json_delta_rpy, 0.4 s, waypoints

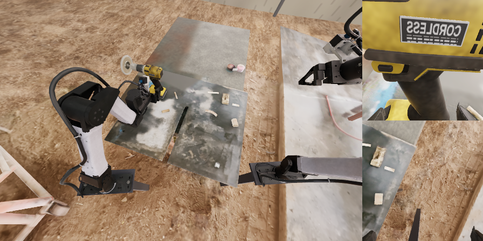R 272 -420 327, 47 0 -88, 2 -100 1, 92. L 475 196 106, 92 -37 -11, -36 -93 10, 72. Camera -48 83 648, 49 -5 -87, -5 -100 2

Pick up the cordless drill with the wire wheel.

{"left": {"position": {"x": 17.7, "y": -6.8, "z": 4.7}, "rotation": {"roll": -0.3, "pitch": -0.7, "yaw": 0.0}, "grip": 0.77}}
